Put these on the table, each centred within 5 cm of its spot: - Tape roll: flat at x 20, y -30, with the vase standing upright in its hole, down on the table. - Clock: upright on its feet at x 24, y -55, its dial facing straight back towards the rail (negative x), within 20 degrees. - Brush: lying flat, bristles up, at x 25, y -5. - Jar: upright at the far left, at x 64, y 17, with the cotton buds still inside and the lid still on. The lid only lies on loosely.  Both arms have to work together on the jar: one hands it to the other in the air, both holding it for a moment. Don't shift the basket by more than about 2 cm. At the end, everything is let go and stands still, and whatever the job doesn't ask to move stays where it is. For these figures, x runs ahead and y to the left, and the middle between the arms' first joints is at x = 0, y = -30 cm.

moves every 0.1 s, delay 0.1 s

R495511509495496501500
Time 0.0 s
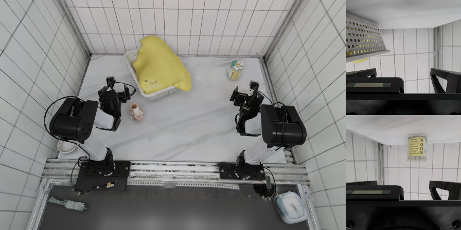C560 R592684394525517595403498526095 L426685400483521596401495484095

R491521518490491501500
R489530536487487502500
R489531550486485502500
R490530560488484502500
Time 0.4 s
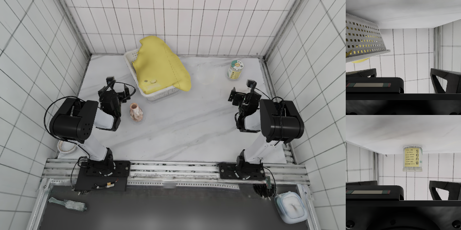C560 R591691400519527595402499520095 L426685400483521596401495484095

R491529564489484502500
R495523558493486501500
R498517551496489501500
R501508536500493500500
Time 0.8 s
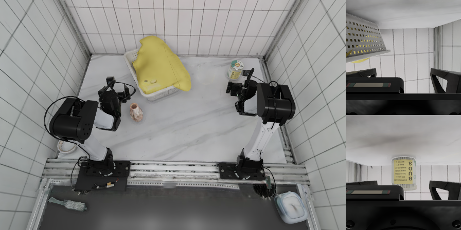C560 R590700420506536593400498507095 L426685400483521596401495484095

R503500527503496499500
R502496516503498499500
R502494510503498499500
R502493507
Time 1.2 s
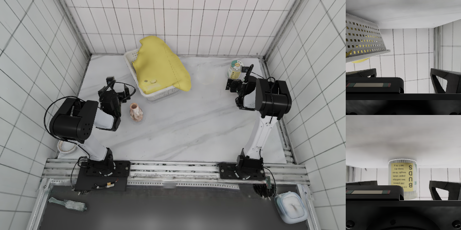C560 R591703427503537593400498504095 L426685400483521596401495484095

R501494506
R501493506
R501493506
R501494506
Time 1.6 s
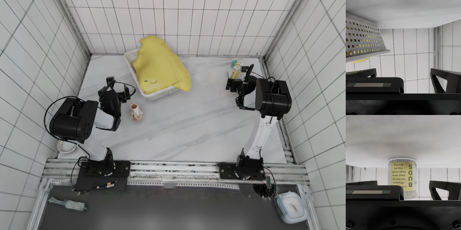C560 R591702428502536593400499503095 L426685400483521596401495484095

R501496504
R501498502
hold
hold
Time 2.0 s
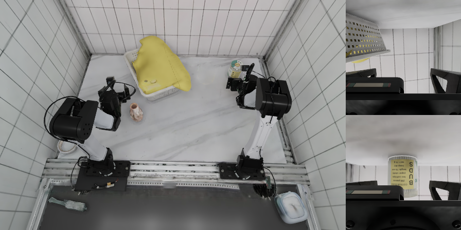C560 R591702429502535594400499502095 L426685400483521596401495484095

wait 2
R500505510
R501512519500501500500
R500519527
R499522529498501501500
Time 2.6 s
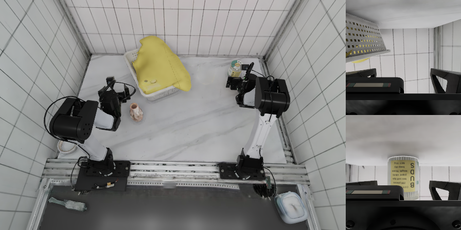C560 R592704433502534594400499502095 L426685400483521596401495484095

R499521529
R499521529
R498519525
R496517520498501500500
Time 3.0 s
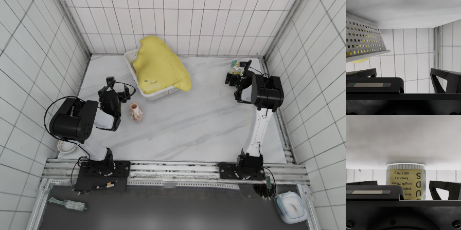C560 R594709444502532595400499502095 L426685400483521596401495484095

R495513510
R494509503497500501500
R494508499497500501500
R495506499497501501500
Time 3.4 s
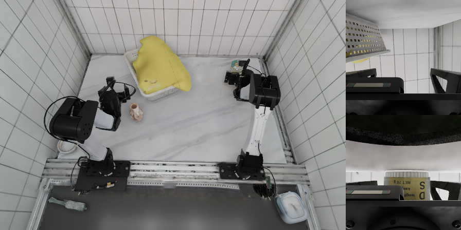C560 R594711448502532595400499502095 L426685400483521596401495484095

R496506499497501501500
R496506499497501501500
R496506498
R497505499
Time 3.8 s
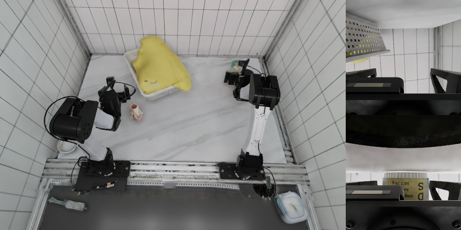C560 R593711448502533594400499502095 L426685400483521596401495484095

R499503499
R500502499
hold
hold
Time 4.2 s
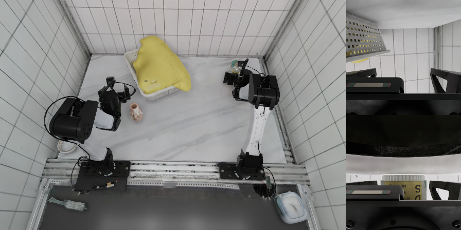C560 R593712448502534594400498503095 L426685400483521596401495484095

hold
R500500499500500500460 L507502502496507500500
R500500499500500500460 L514504503492514500500
R500500499500500500460 L517496505493518501500
R500500499500500500460 L517484507497519501500
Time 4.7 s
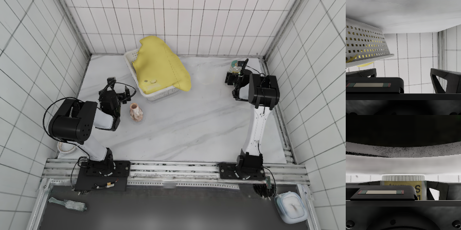C560 R593712448502535594400498503074 L427687400489526596401494490095

R500500499500500500460 L522479506498522501500
R500500499500500500460 L526480503497524501500
R497492497497498500490 L534482495495530501500
R493483494494496501490 L541483488494535501500
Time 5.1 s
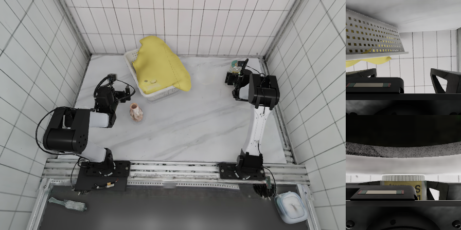C560 R593712448502535594400498503074 L432683400507529595401495509095

R476463481497487500490 L549483477494541501500
R458442469502479500490 L555484468494545501500
R442437452507471500490 L557485460495547501500
R432436444512467500490 L557485455497548501500
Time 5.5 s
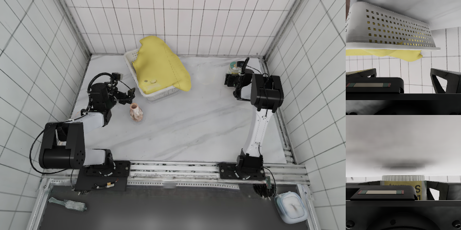C560 R587708440493541591400496494074 L443678394540534585410496544095

R431450434510466500490 L555487452498548499500
R434462429508466500490 L552487450498547498500
R437467426506467500490 L549488449499547496500
R439469425506468501490 L548486448499546494500
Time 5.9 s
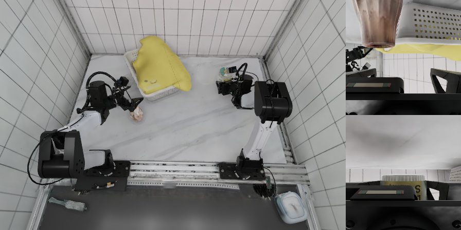C560 R567700419466540585406494465074 L457675381572536559437498578095

R440473423505468501490 L546486447499546491500
R440480420502468501490 L546488447497546489500
R440484420501467501490 L543488450497544486500
R439486421500466501490 L541486452497542484500
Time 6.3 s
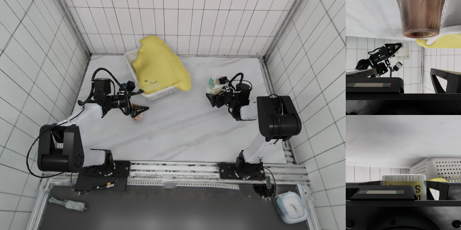C560 R548694396442539572421493440074 L469672369592532523475502597095

R438485425501466501490 L537486459499535484500
R437485427502466501490 L532487467500529485500
R434484432503466502490 L523489479502520488500
R433483436503466502490 L517491490503514492500
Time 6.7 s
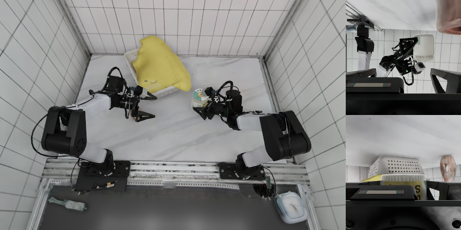C560 R526689375421538549445494417074 L479672360597523491508504600095

R437483447503470502490 L509491494502508494500
R441479458504474503490 L505491495500505495500
R455476476506481504490 L503492494498504496500
R467480486505486504490 L503492494497504496500
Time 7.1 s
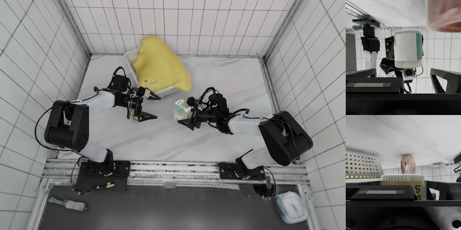C560 R505687358410537523473494404074 L482672359597521486515499599095

R483486493504492503490 L503492494497504496500
R491489496503495503490 L503492494497503496500
R494489497503496503490 L502494495497503497500
R496489498503496503490 L501496496497502498500
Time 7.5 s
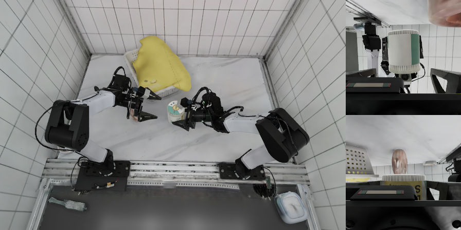C560 R500685356409536518479495402074 L482671358597519484517499599095

R496489498503496503490 L500497498
R496489498503496503490
R496490499503497502490
R497492499502498502490
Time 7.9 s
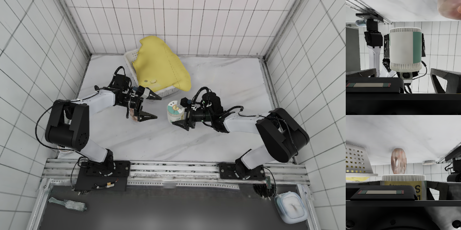C560 R500684356408535517481496402074 L483669358597516482518501598095

R498495499
R499497499
R500497499
R500498500
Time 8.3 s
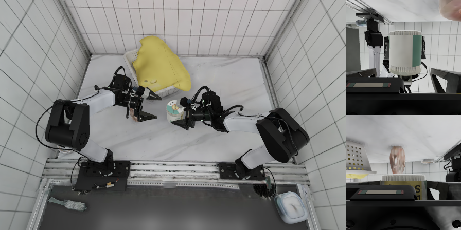C560 R499683356407534515482497402075 L483669358597516482518501598095

R500498500
R500498500
R500498500
R500498501
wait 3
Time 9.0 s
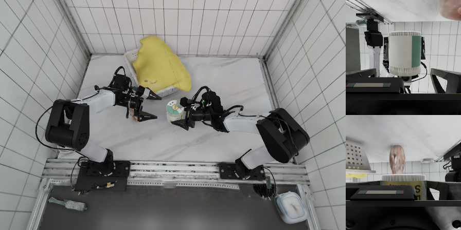C560 R499683356407534515483497402075 L483669358597516482518501598095

L504498507505499499500
L508494514510498498500
L513493513511497498500
L515495509509497498500
L517498504505496499500
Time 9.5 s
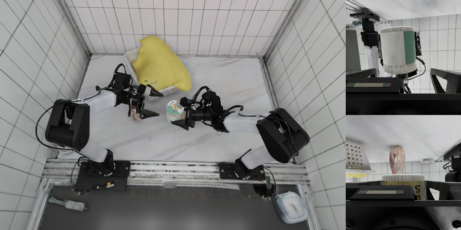C560 R499683356407534515483497402075 L485668360597515483518493598095

L519496503504495499500
L522496502503494499500
L524496501502494499500
L526499500500494500500
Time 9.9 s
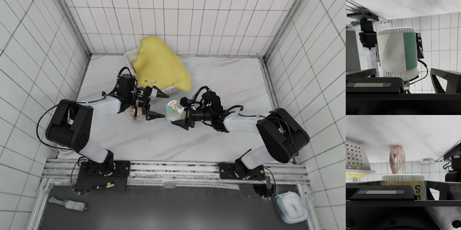C560 R499683356407534515483497402075 L492669359597514482519492598095

L527504499498494500500
L523513494494496503500
L518521491490498505500
L509516495492497504500
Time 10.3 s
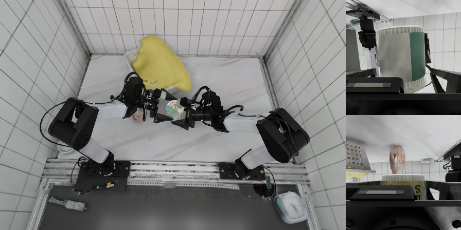C560 R499683356407534515483497402075 L500670355597515480521495598095

L503511499495496503500
L499506503498495502500
L499505503500496501500
L499504502500496501500
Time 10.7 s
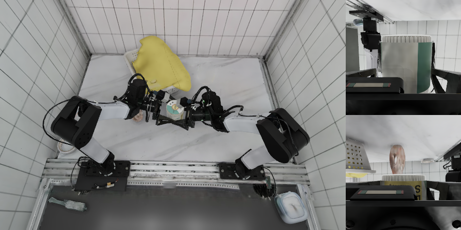C560 R499683356407534515483497402075 L502672354596516479521501598095

L499504502500496501500
L499503502500497501500
hold
hold
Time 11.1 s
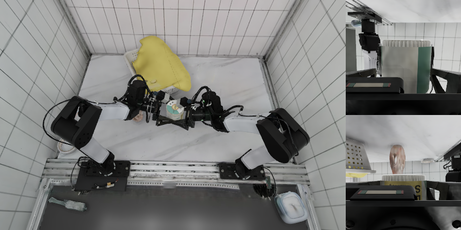C560 R499683356407534516483497402075 L502673354597517481518502598095

hold
hold
hold
hold
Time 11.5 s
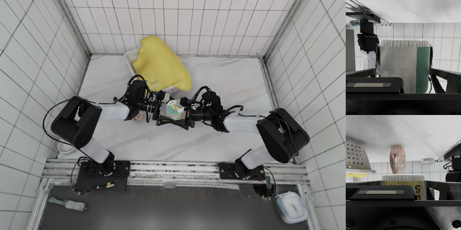C560 R499683356407534516482497402075 L502673355597517482518502598095

hold
hold
hold
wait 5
R501500500 L499500499500500500460
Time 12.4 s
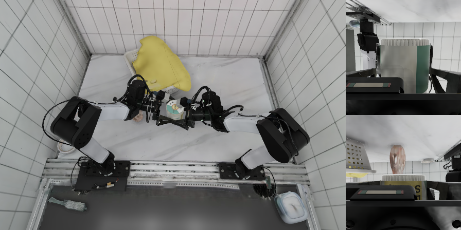C560 R499683356407534516482497402075 L502673355597517483518501598095

L499501499500500500460
L499500499500500500460
L499500498499501500460
L499501498499501500460
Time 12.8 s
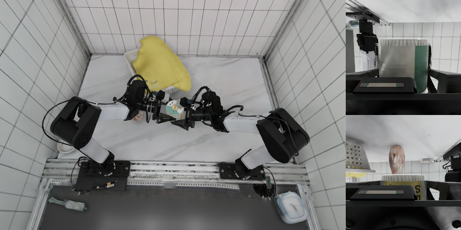C560 R499683355407534515483497401075 L502673355597517483517501599075

L499501498499501500460
L499500498
L499501498
R501500499 L499501499
R502500499 L500501499
R501500499500500500522
R501501500500500500522
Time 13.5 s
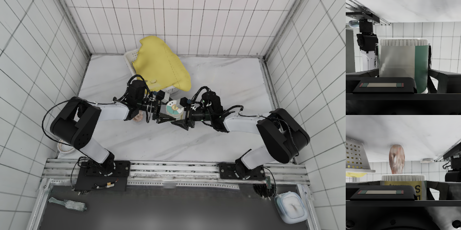C560 R499682355407534515483498401075 L502673355597517483517501599075

R501501500500500500519
R501504499 L500499502
R516512486492496495500 L501498504
R531517474486493492500 L501498504
